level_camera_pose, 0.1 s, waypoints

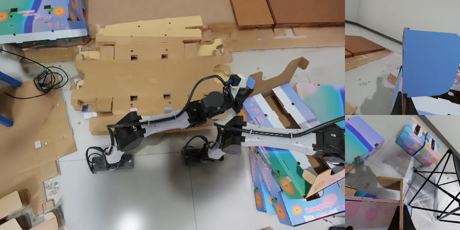R 625 603 106, 86 50 5, 36 -54 -76, 3. L 317 657 360, 89 -9 44, 39 -34 -85, 3. Camera 1017, 3 93 36, 100 -3 0
R656651276586550505536446424003 L579664340589491544539466415003

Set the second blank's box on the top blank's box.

R664653264586551500532447422000 L590660335591488540534464413000
